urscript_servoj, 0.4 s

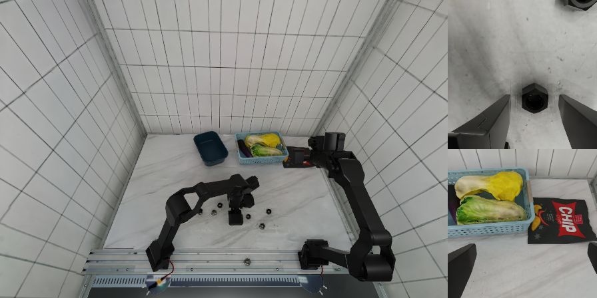R joints 0 69 75 -45 0 -1, 350 -304 292, 77 0 -64, 1 -100 1, 86. L joints -55 117 83 -58 0 33, 209 3 22, -2 3 -100, -100 -3 2, 37. Camera -143 68 880, 66 -2 -75, 0 -100 2
servoj([0.0038, 1.2100, 1.3140, -0.7915, 0.0022, -0.0190]) # right
rq_move(0) # right
servoj([-0.9640, 2.0425, 1.4503, -1.0179, -0.0019, 0.5689]) # left
rq_move(146) # left

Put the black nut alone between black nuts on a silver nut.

servoj([-0.9646, 2.0492, 1.4235, -0.9824, -0.0025, 0.5702]) # left
rq_move(255) # left
